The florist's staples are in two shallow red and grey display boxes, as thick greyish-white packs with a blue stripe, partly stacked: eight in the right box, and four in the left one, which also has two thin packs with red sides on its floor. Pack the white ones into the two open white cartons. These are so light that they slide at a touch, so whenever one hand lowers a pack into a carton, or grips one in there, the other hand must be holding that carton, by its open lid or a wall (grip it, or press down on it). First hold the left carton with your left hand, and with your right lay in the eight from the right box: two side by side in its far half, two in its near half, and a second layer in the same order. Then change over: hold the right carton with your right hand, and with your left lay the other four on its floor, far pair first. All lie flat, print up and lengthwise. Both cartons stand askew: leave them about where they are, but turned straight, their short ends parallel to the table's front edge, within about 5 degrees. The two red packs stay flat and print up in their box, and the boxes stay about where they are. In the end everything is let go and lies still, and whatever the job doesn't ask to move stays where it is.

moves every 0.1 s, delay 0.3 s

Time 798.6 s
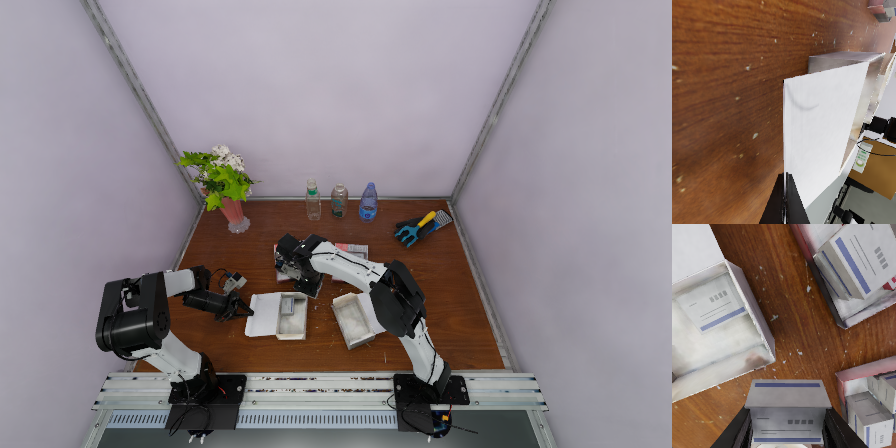C550 R480702354495599512535490593047 L433712337577564498564423500001

R478493491505482502490
R479496492504485502490
R481498493504488502490
R484500495503490502490
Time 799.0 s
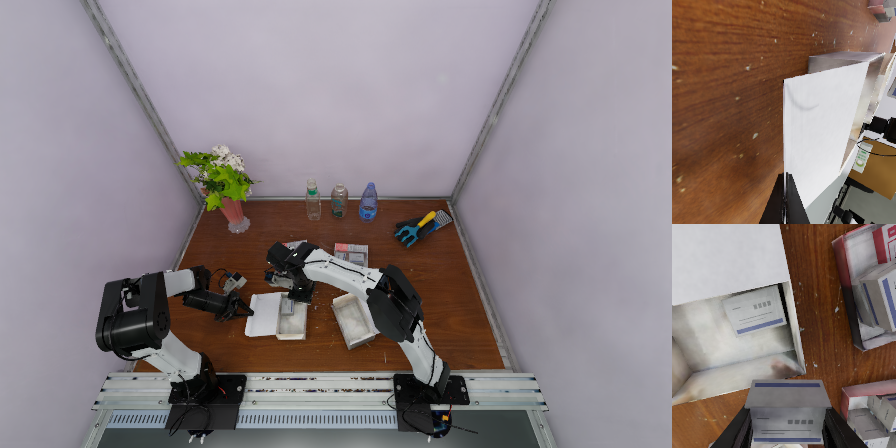C550 R474701348493599513516488598047 L433712337577564498564423500001

R485500496503491502490
R486500496503492502490
R486501495502492502490
R486502494502492502490
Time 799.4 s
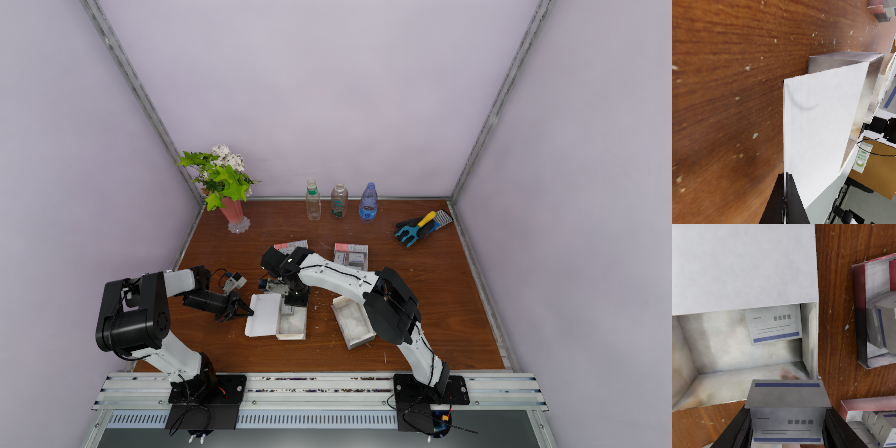C550 R471702346492599513507487599047 L433712337577564498564423500001

R489501495502494502490
R490499496502496502490
R493498497501497502490
R494499498501497501490
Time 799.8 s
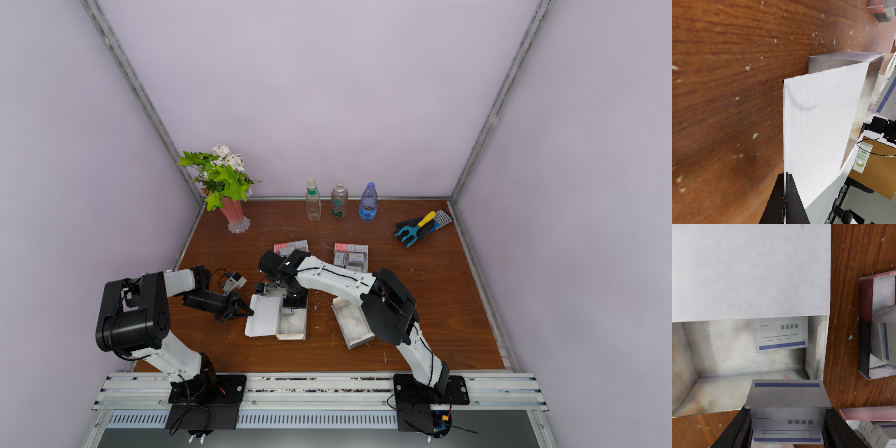C550 R468703345491599514502486599047 L433712337577564498564423500001

R495499498
R495499498
R495498498
R496498498
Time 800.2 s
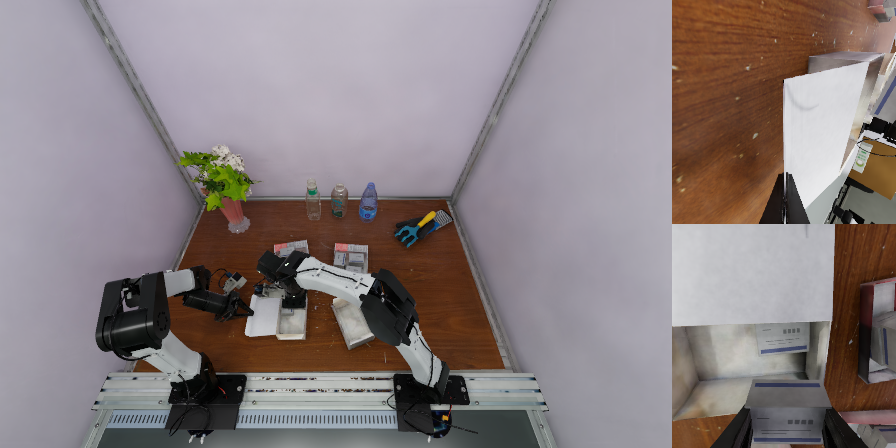C550 R468703345491599514500486599048 L433712337577564498564423500001

R497499500
R498499501
R499499501
hold
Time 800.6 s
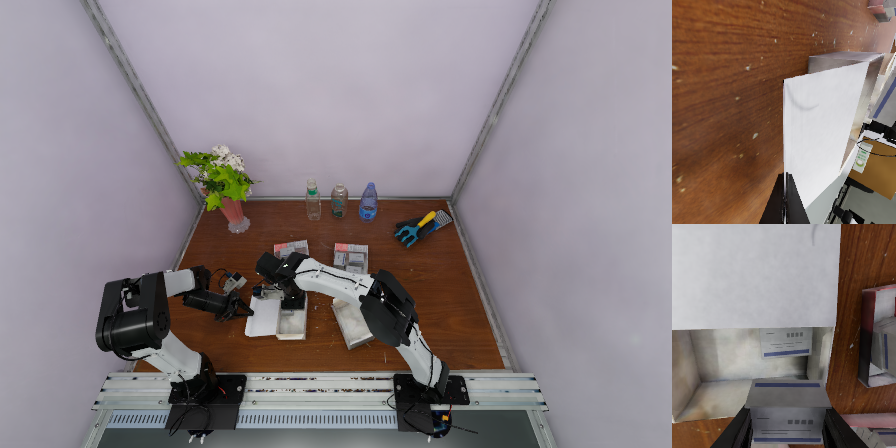C550 R467703344490598514499486599048 L433712337577564498564423500001

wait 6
R500504502500502499508
R501511502500502498500
R502517502499502496500
R503521501498502496500
R506520500498503495500
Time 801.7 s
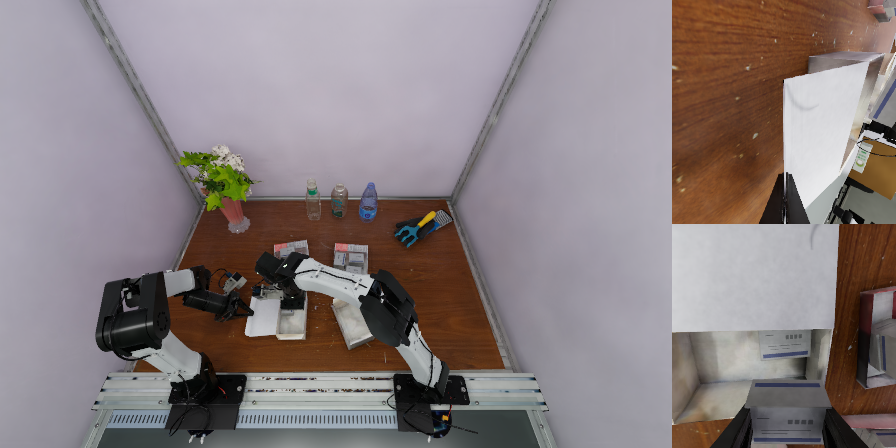C550 R466704344490598515498485599048 L433712337577564498564423500001

R508518500499503494500
R507517500499503495500
R506519500499502495500
R504520499498502496500
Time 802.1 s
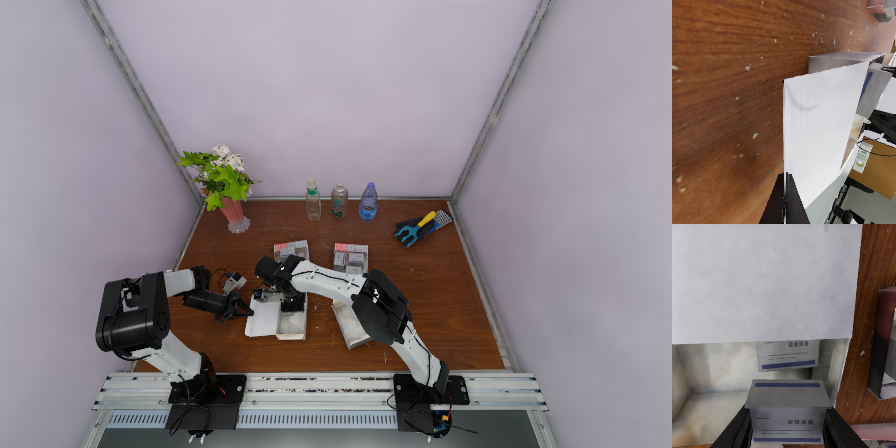C550 R467710345495599513499487599048 L433712337577564498564423500001

R503521499498502496500
R502519499498502497500
R501516499
R501509499499501499514
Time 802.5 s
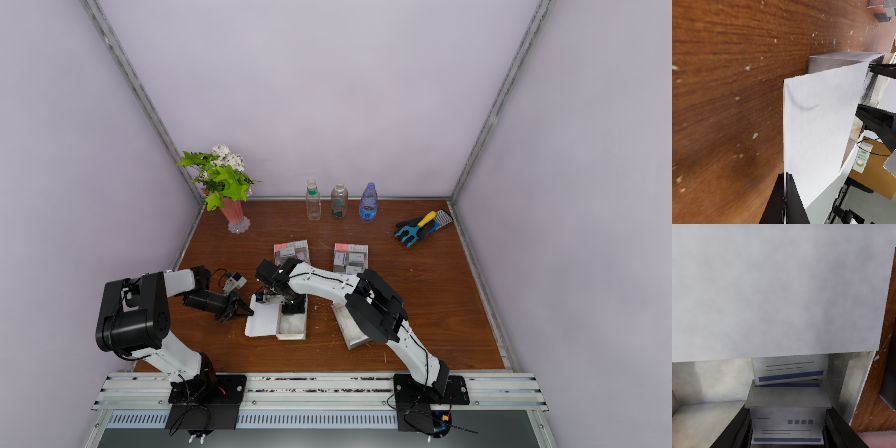C550 R468716345499599512499488599048 L433712337577564498564423500001

R501505499499501500512
R501505499499501499507
R502505500
R502504499
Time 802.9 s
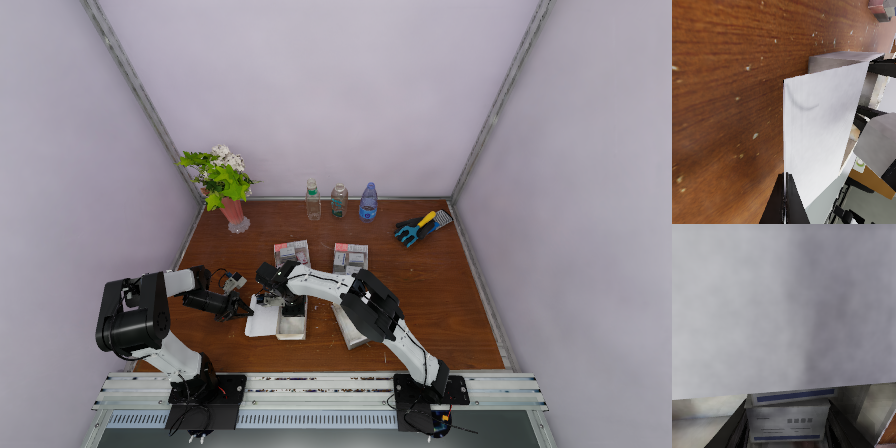C550 R468718345500599511499489599060 L433712337577564498564423501001

R503504499
R503497500500501500500
R503490501501501501500
R502480501502500502500
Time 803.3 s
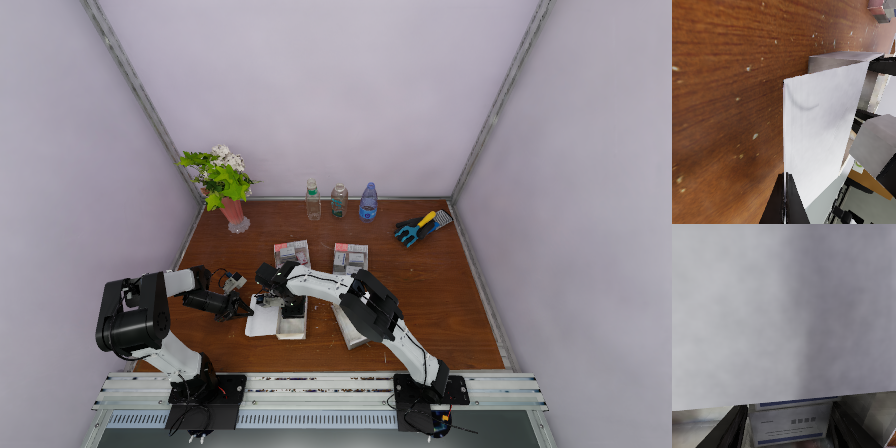C550 R468719345500599511499489599060 L433712337577564498564423501001

R502470500503500504500
R501459501504500506500
R501448501505500508500
R502445501505506508500
R504449500503513507500
R510454504502520507505
R517458507501524506505
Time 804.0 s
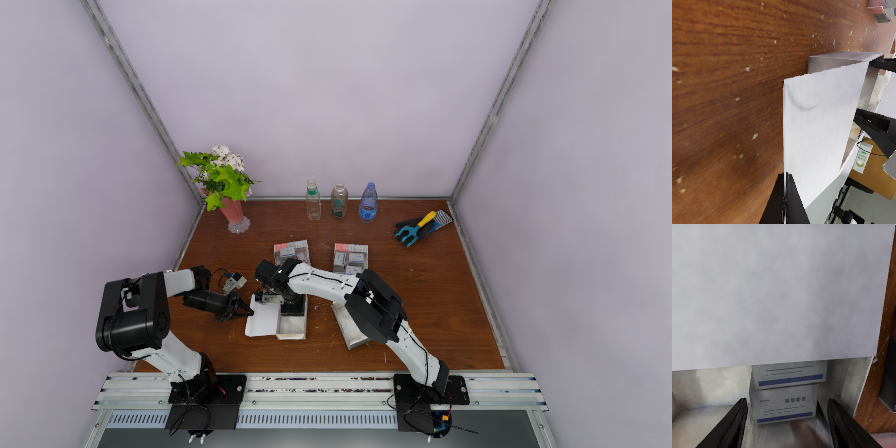C550 R467711345495599514501486599060 L433712337577564498564423500001

R520464507501526506500
R520469510501528507500
R523476512501529507500
R527482513501529507500
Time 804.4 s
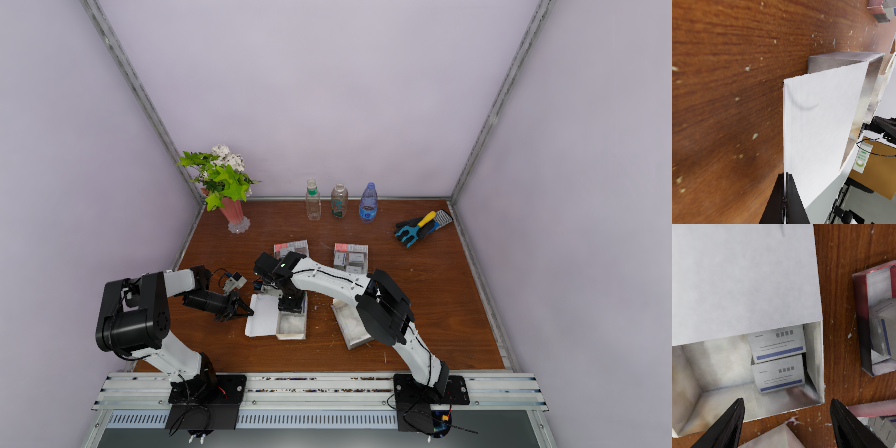C550 R468703346494599516517485598064 L433712337577564498564423500001

R532487515501529506500
R532488518501529507500
R531487520502528508500
R530487520503528508500
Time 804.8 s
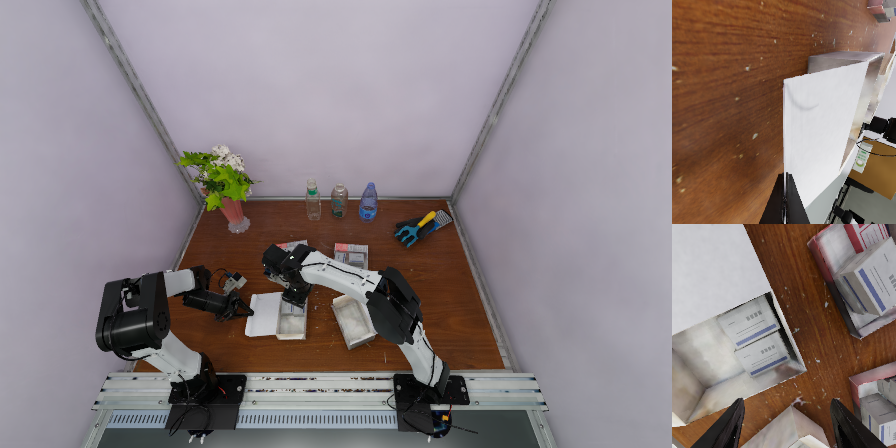C550 R476700349495599517546487588064 L433712337577564498564423500001

R530487519503527508500
R529487519503527508500
R529487519503527508500
R530488519503527508500
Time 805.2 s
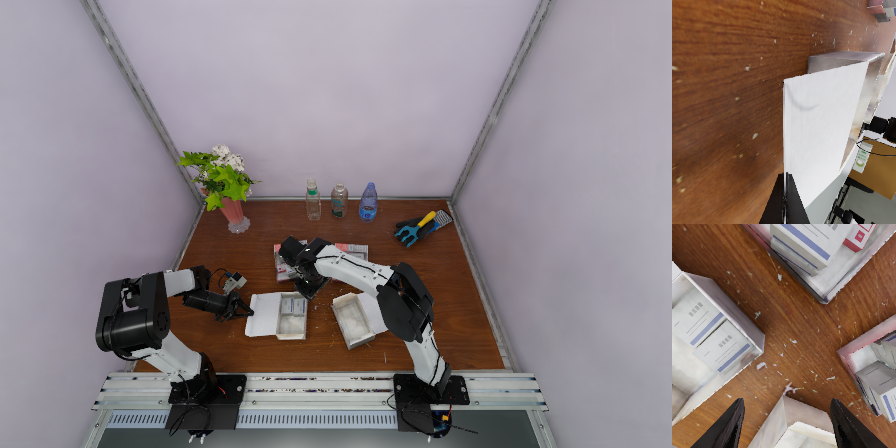C550 R486700355496598518568489572064 L433712337577564498564423500001

R530488518503527508500
R530488517502527508500
R529488517503527508500
R529489517503527508500
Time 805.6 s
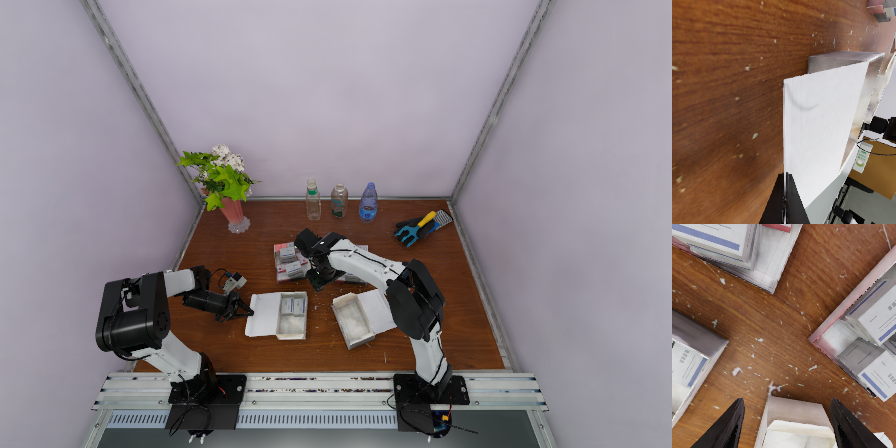C550 R495700361497598519585492551064 L433712337577564498564423500001

R529490516502527508500
R529489517502527508500
R526489514502527508500
R522490511502527508500
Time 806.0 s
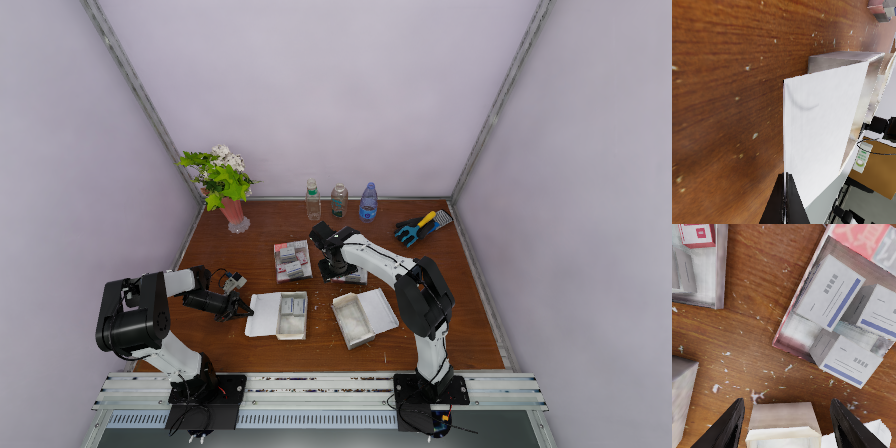C550 R504701367498598520596496527064 L433712337577564498564423500001

R519494508502524507500
R518497508502520506500
R517499507503517506500
R513497506503512505500
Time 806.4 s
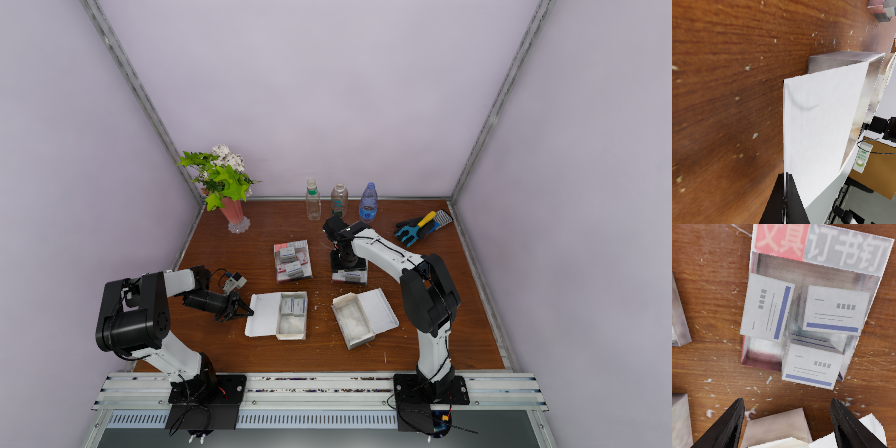C550 R511701371500598521600500503064 L433712337577564498564423500001

R508498503502508503500
R503497502502504503500
R502499500501502502500
R502502499500501501500
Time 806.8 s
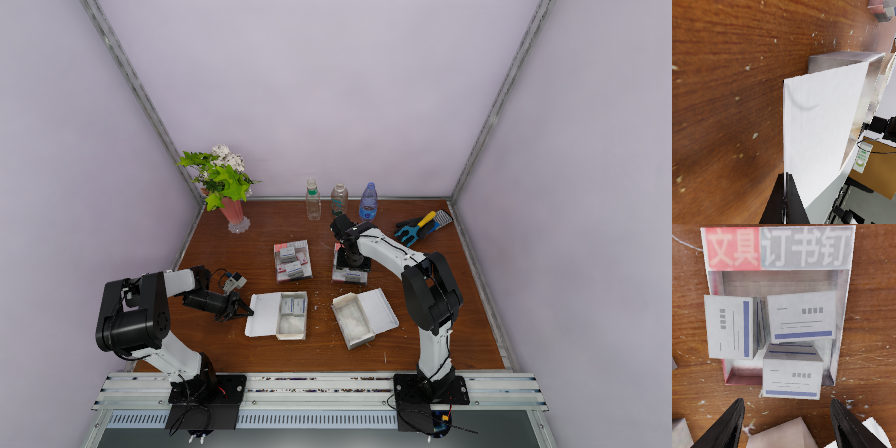C550 R516704373500598521599502487064 L433712337577564498564423500001

R503506498499501500500
R503509498498501500500
R504509497
R504508497
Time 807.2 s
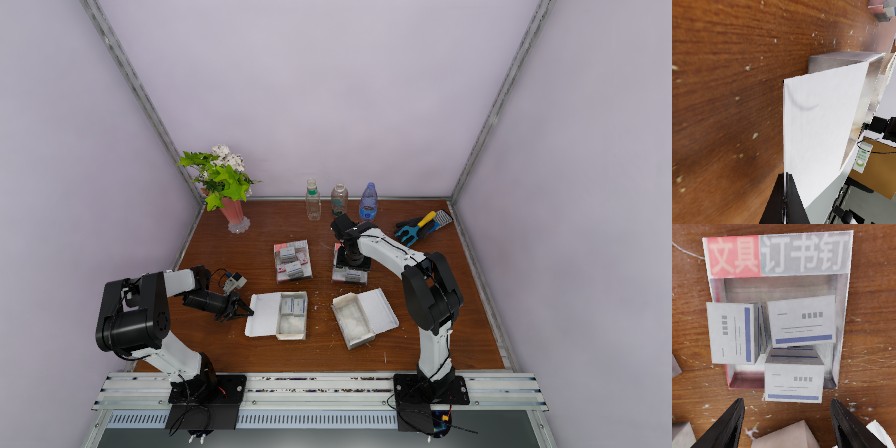C550 R515704374500598522599503486064 L433712337577564498564423500001

R504505497
R504504497
R504504497
R504504497
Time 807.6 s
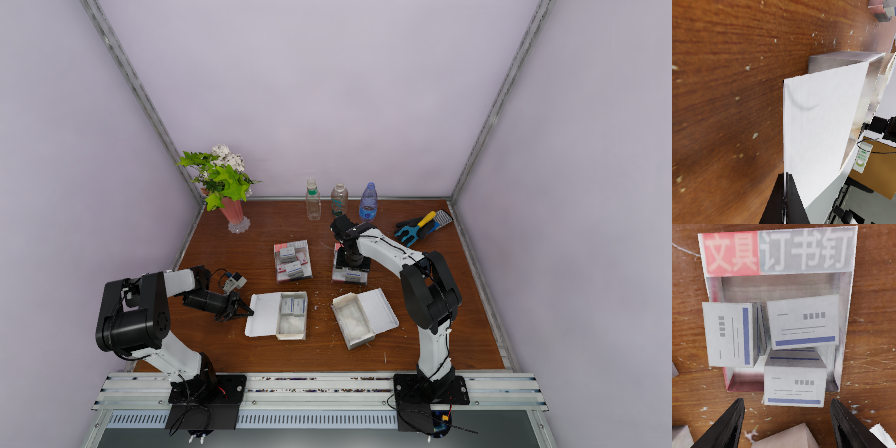C550 R515705374500598521599503486064 L433712337577564498564423500001

R504503498
R502500499
hold
hold
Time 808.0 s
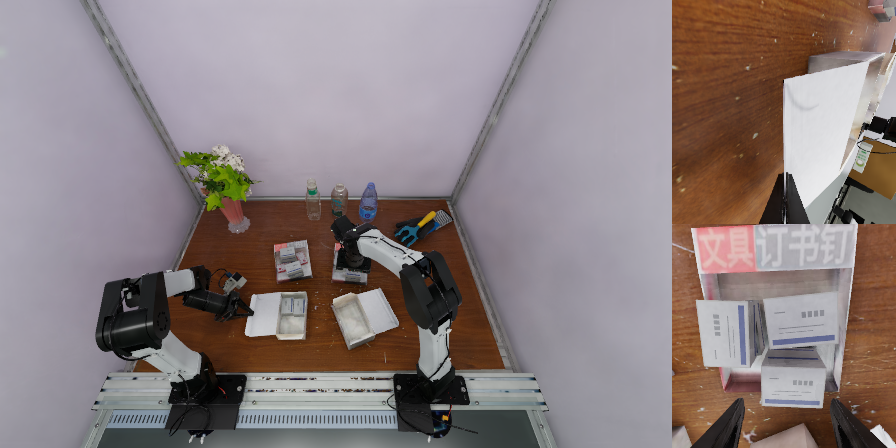C550 R516706373500598520599503486064 L433712337577564498564423500001

hold
R501502500500501499500
R502506501499501498500
R502509501499501497500
R502512501498501497500
R502514501498501497500
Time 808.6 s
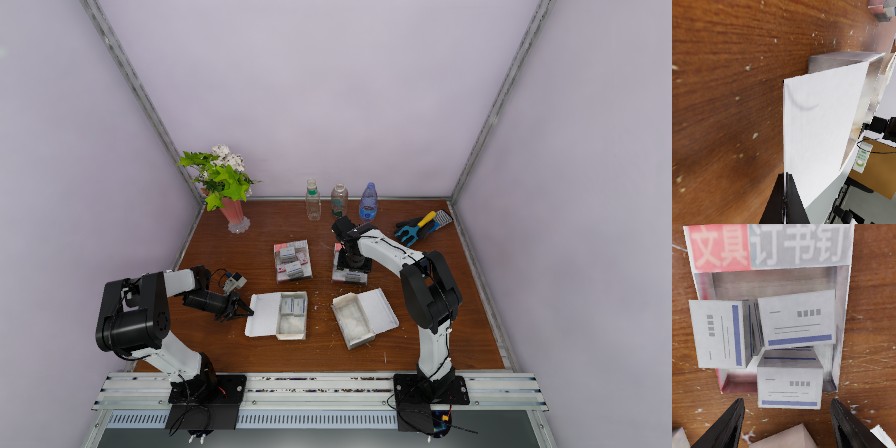C550 R516706373500598520599503484064 L433712337577564498564423500001

R502513502498500497500
R501512502499500497500
R501509502
R501508502
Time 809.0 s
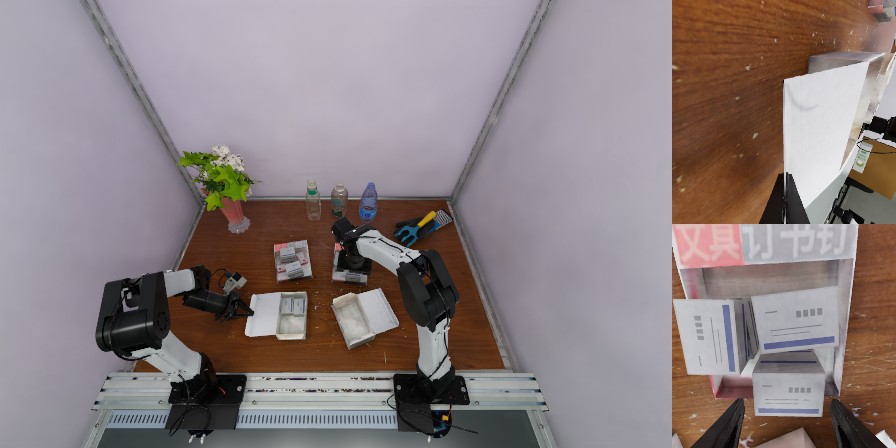C550 R516710373502598517599501484064 L433712337577564498564423500001

R501507502499500498500
R502506501
R502506501
R502503501
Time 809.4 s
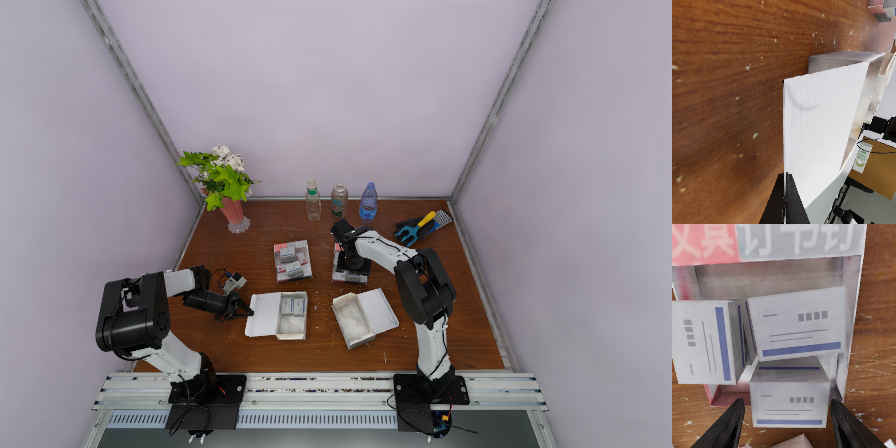C550 R516711373502599517599501484064 L433712337577564498564423501001

R502502501
R502502501
R502502501
hold
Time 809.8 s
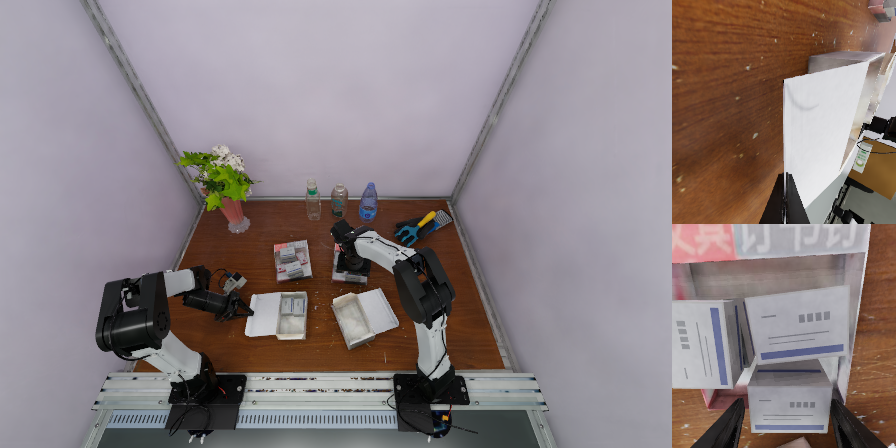C550 R516712373502599516599500484064 L433712337577564498564423501001

R501499502
R501498502
R500498502
R500498502
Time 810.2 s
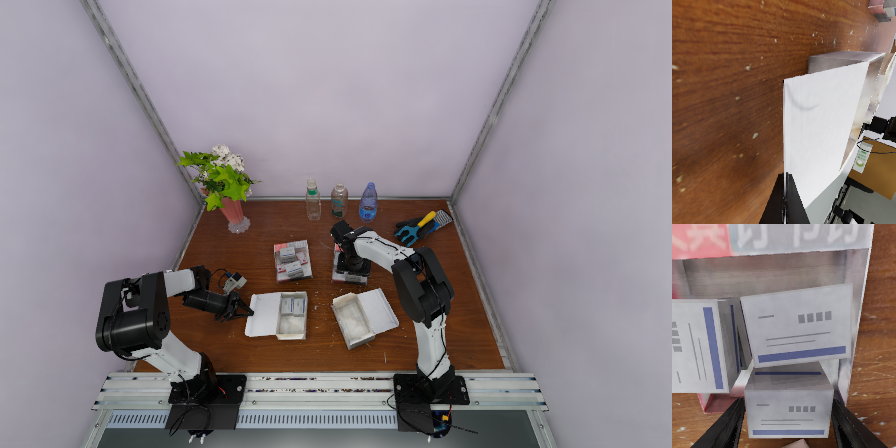C550 R517713373503599515599499484064 L433712337577564498564423501001

R499498501
hold
hold
R500500500500500500480
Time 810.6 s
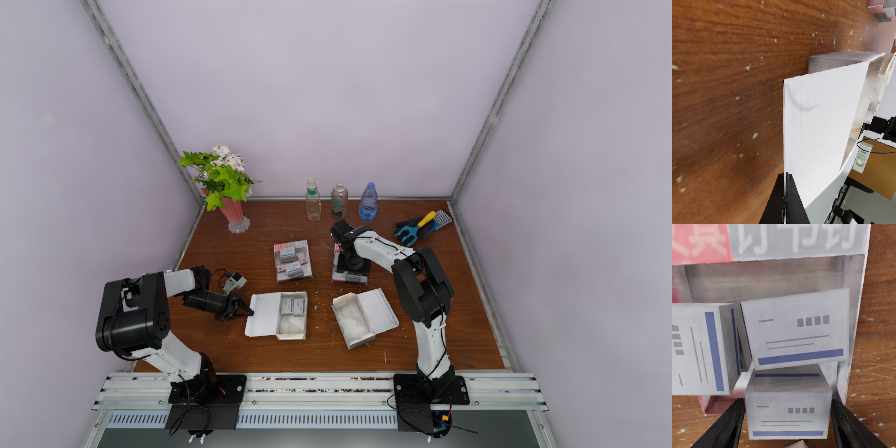C550 R517713374504599516599499483064 L433712337577564498564423501001

R500500500500500500480
R500500500500500500489
hold
hold
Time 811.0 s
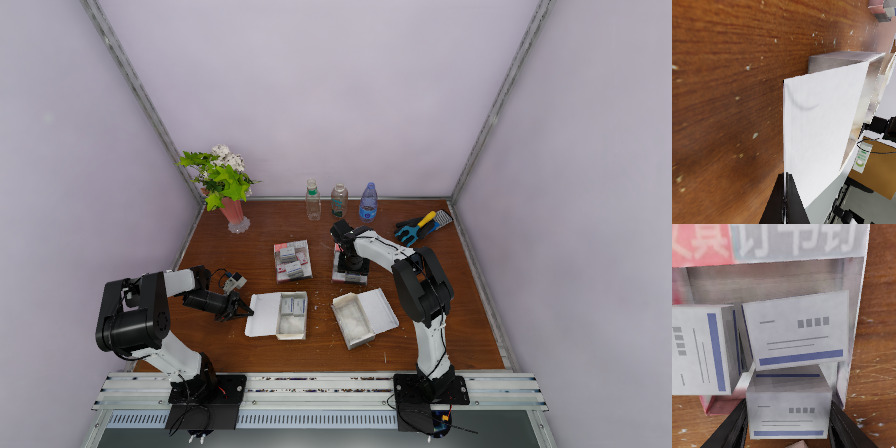C550 R517713374504599516599499483052 L433712337577564498564423501001

hold
R500494500501500500481
R499488500502500501481
R500476500505500502482
R499465500507500504490
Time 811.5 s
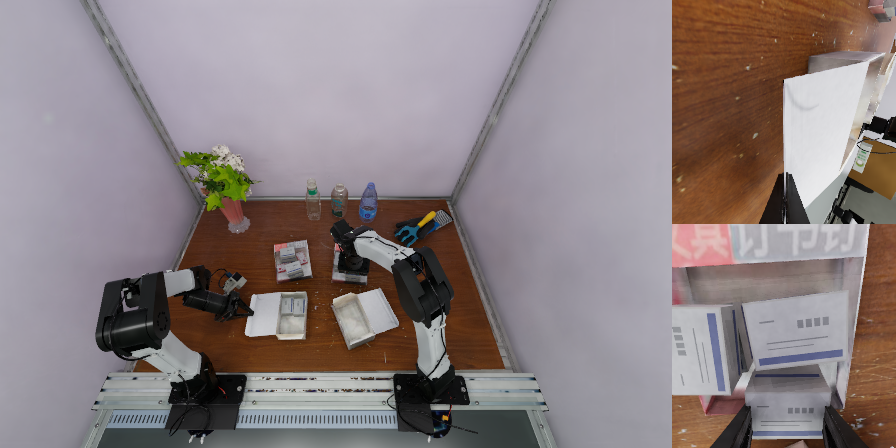C550 R517713374504599516599499483047 L433712337577564498564423501001

R498460500507493504490
R497459500507487504490
R493463496505480503490
R489467492503475502490
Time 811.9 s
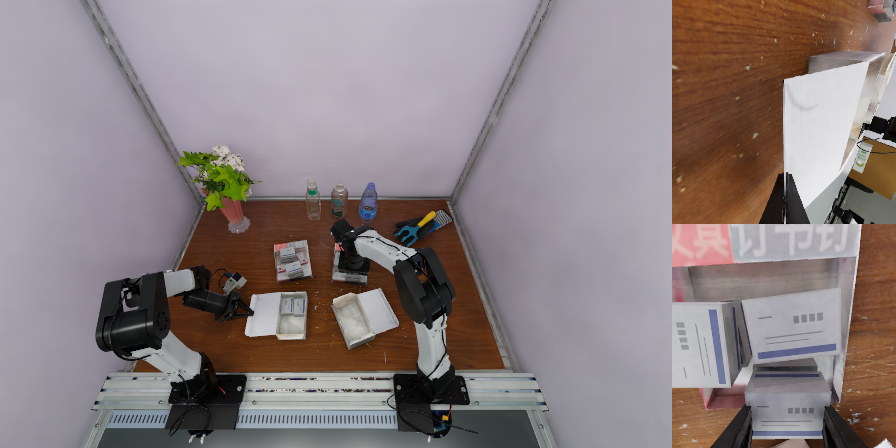C550 R517709373503598518599500484047 L433712337577564498564423501001

R484473488502472502490
R480477486502470503490
R473483479502470503490
R465486473502469503490
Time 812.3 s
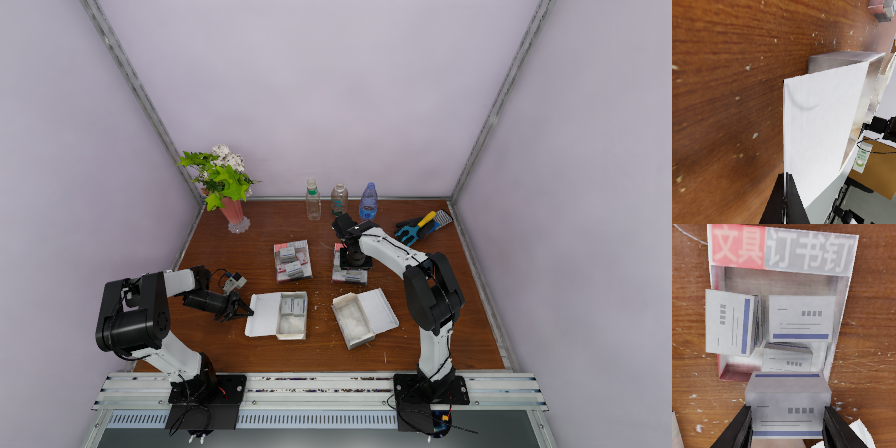C550 R516702373500598520600500502047 L433712337577564498564423501001

R460489468501469503490
R460492465501469503490
R463494466500470503490
R464494466500471504490
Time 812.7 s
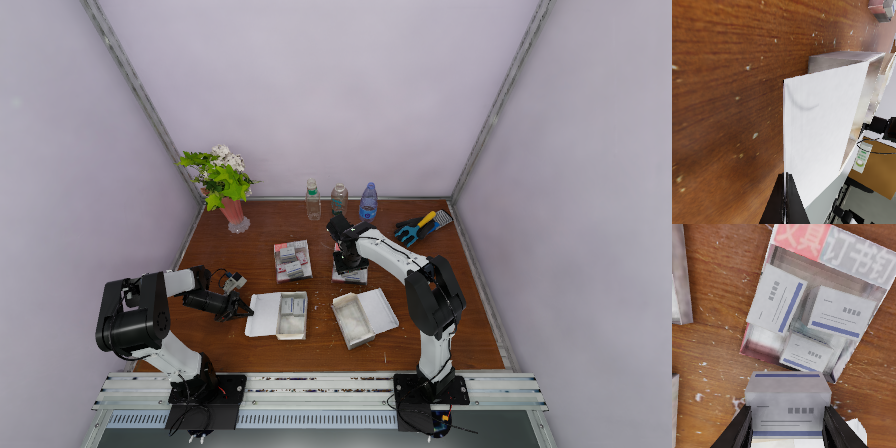C550 R508699368494598520595499530047 L433712337577564498564423501001

R463493467501471504490
R462493467501471504490
R461493466501470504490
R461494467500470504490
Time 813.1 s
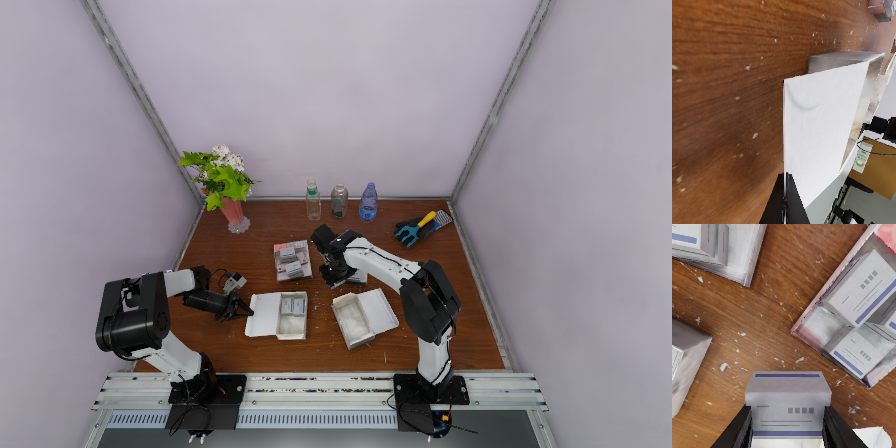C550 R498700359491598516583499555047 L433712337577564498564423501001

R461494469500471505490
R459495470500471505490
R459498469499471503490
R459501467499470502490
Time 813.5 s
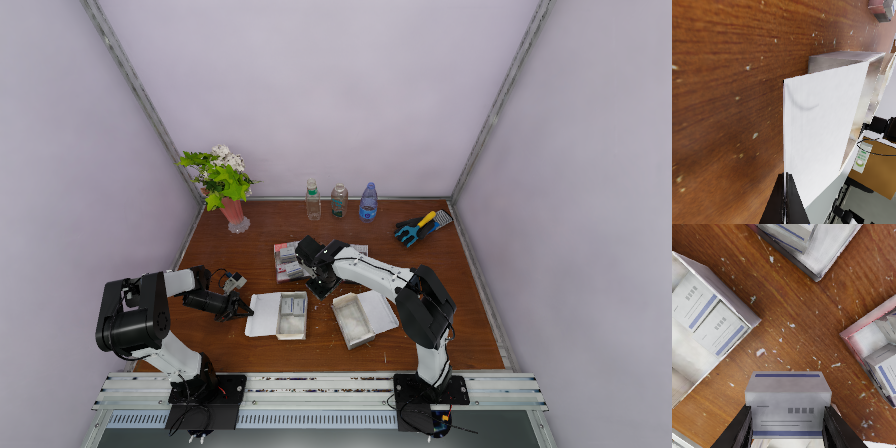C550 R488700351487598514567499574047 L433712337577564498564423501001

R461501466498470502490
R466500467498472502490
R474499474498479502490
R478500477498480502490
